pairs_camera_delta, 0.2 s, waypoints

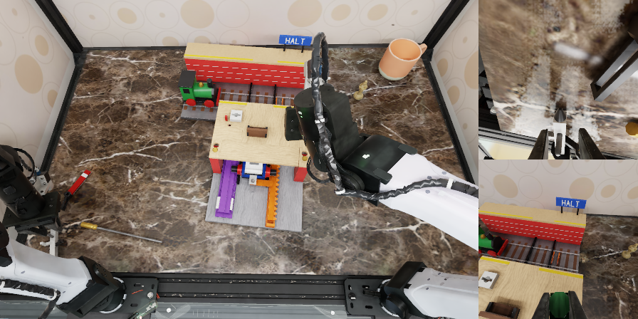R 132 -115 587, -4 -58 81, 100 -8 0, 18. L -449 165 680, 1 70 71, 95 -22 21, 28. Camera 702, -3 -43 -90

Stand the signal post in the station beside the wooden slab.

R: position x=-3 y=+1 z=+2 rotation rx=+0.1 ry=-0.4 rz=-0.1 grip=-18 | L: position x=-6 y=+1 z=+7 rotation rx=+1.0 ry=-1.1 rz=+0.4 grip=-1
